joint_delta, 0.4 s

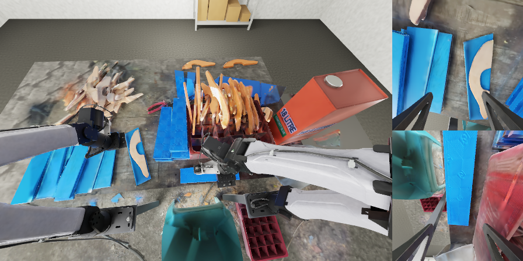R joints 51 91 43 -41 1 -39, 140 -127 124, 0 0 -100, 100 2 0, 91. L joints 2 97 43 -23 -5 -10, 291 344 105, 20 11 -97, 23 -97 -6, 91. Camera 66 5 690, 43 -7 -90, -9 -100 4

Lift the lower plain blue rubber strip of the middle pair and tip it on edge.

R500500500500500500501 L598649698398543682501
